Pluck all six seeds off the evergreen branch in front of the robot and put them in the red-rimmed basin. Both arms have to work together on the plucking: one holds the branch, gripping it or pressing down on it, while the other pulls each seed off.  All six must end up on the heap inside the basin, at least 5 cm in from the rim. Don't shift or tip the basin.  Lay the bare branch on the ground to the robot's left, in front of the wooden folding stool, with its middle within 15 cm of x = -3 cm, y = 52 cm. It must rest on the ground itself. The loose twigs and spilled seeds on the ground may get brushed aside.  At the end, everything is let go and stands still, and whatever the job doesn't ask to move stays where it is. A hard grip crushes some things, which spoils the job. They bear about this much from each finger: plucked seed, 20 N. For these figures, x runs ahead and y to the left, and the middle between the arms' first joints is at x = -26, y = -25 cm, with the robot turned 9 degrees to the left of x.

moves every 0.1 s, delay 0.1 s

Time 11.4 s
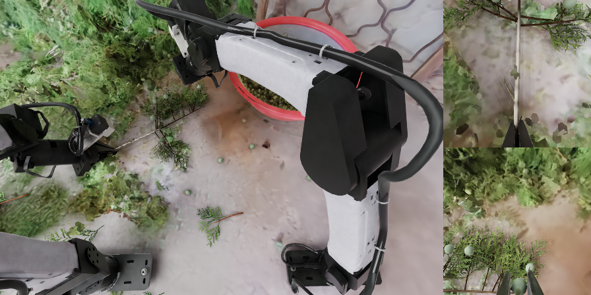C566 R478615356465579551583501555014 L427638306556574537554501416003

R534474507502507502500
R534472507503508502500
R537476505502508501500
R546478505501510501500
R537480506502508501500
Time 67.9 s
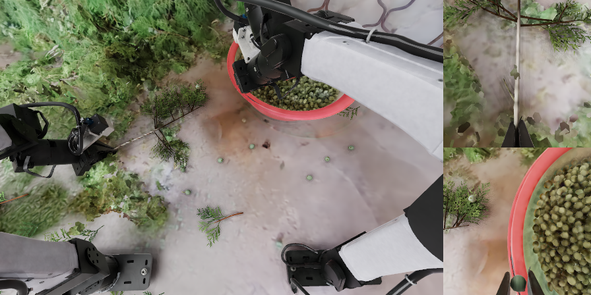C566 R516608343479583551593501538015 L426638306556574537555501416003

R537482520504510502500
R537485520503510501500
R537493519502509501500
R535500519501509501500
R533508518500508500500
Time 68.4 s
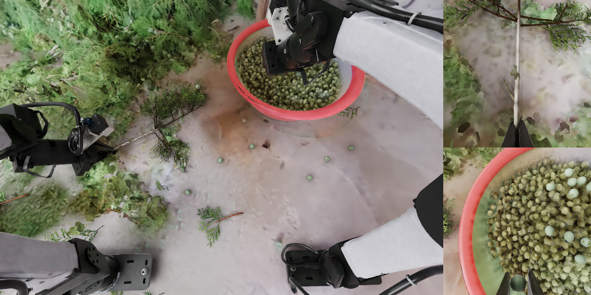C566 R533604351486582556597501523015 L426638306556574537555501416003

R521507514500505500500
R515508512501504501500
R511508511502503501500
R511511509501503501500
R510516505
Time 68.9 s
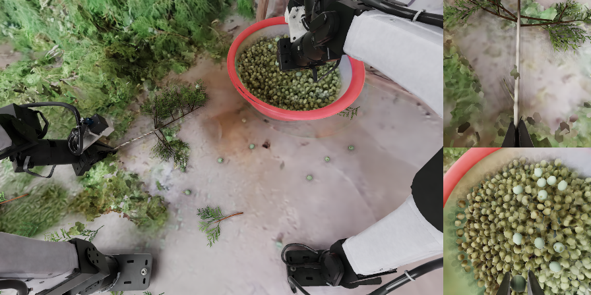C566 R540607355490581558599501517015 L426638306556574537555501416003

R509517502498502500500
R508518500
R507518498498501500500
R507520497497501500500
R507521496496502500500
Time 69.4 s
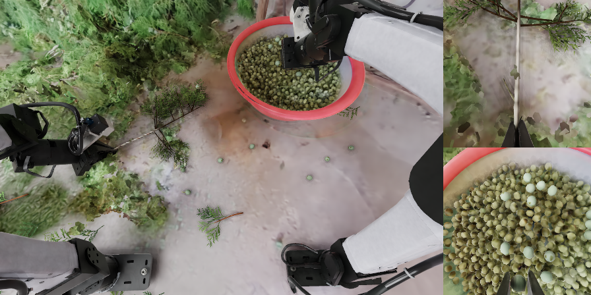C566 R543609358491580560599501514015 L426638306556574537555501416003

R506520496496501500500
R505517496497501500500
R504515495
R503514495
R502514494497500500500
